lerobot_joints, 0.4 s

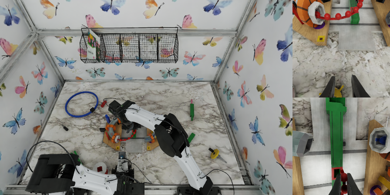R joints 50 131 110 -67 19 48, 330 5 65, 27 -17 -95, 0 -98 18, 12. L joints -91 102 46 -35 -51 -92, 128 45 39, 78 0 -62, 0 -100 1, 29. Camera -122 -60 883, 63 0 -78, 0 -100 0
{"right_j1.pos": 49.7, "right_j2.pos": 131.4, "right_j3.pos": 109.8, "right_j4.pos": -66.6, "right_j5.pos": 18.9, "right_j6.pos": 47.8, "right_grip.pos": 13, "left_j1.pos": -91.3, "left_j2.pos": 101.9, "left_j3.pos": 45.9, "left_j4.pos": -34.6, "left_j5.pos": -50.9, "left_j6.pos": -92.0, "left_grip.pos": 30}

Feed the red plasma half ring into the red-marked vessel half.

{"right_j1.pos": 50.6, "right_j2.pos": 133.0, "right_j3.pos": 112.7, "right_j4.pos": -70.8, "right_j5.pos": 19.2, "right_j6.pos": 57.4, "right_grip.pos": 11, "left_j1.pos": -91.3, "left_j2.pos": 101.9, "left_j3.pos": 45.9, "left_j4.pos": -34.6, "left_j5.pos": -50.9, "left_j6.pos": -92.0, "left_grip.pos": 31}
